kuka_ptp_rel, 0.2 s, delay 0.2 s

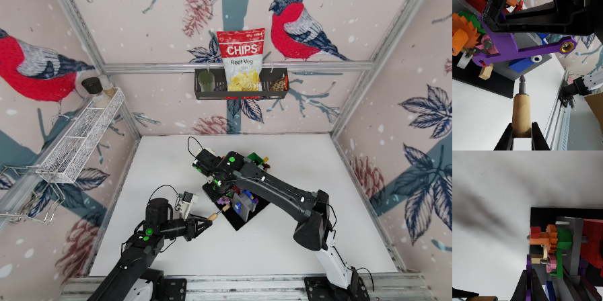R joints 57 130 133 -76 6 17, 291 102 157, 23 20 -95, 63 -78 -1, 5. L joints -10 49 17 -8 55 -13, 190 132 122, 28 -88 -37, -55 -47 69, 17. Camera -51 62 798, 65 0 -76, -1 -100 -1

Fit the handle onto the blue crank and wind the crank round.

R: GRIP(0.0)
L: PTP_REL {A1 0.02, A2 0.18, A3 0.52, A4 -0.83, A5 -0.91, A6 0.61}
L: GRIP(0.0)
